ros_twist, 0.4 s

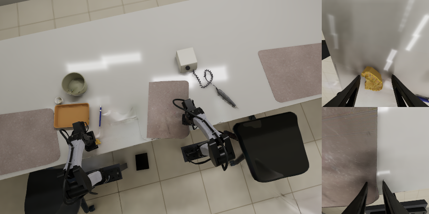R 198 -281 18, -1 1 -100, -28 -96 0, 29. L 221 328 14, -1 -1 -100, 99 15 -1, 63. Camera 74 -56 1243, 21 -6 -98, -25 -97 1

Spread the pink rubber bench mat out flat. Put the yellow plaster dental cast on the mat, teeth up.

right_twist: {linear: {x: 0.001, y: 0.000, z: 0.006}, angular: {x: -0.01, y: -0.01, z: 0.00}}
right_gripper: {position: 0.000}
left_twist: {linear: {x: 0.003, y: 0.000, z: 0.020}, angular: {x: 0.00, y: 0.00, z: 0.01}}
left_gripper: {position: 0.000}
